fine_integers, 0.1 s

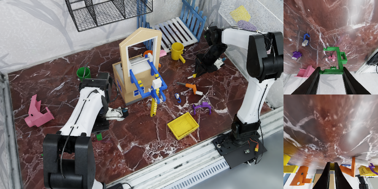R 340 -311 43, 2 36 -93, -100 4 0, 12. L 250 220 104, 2 27 -96, -99 11 1, 52. Camera -105 181 857, 47 -21 -86, -40 -92 0
34046,-31090,4265,-19800,20554,3629,1192,24978,21973,10369,-19511,21887,2719,5230

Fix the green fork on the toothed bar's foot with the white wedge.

33761,-31075,4938,-19808,20548,3561,0,24871,21824,11241,-19399,21929,2517,1175
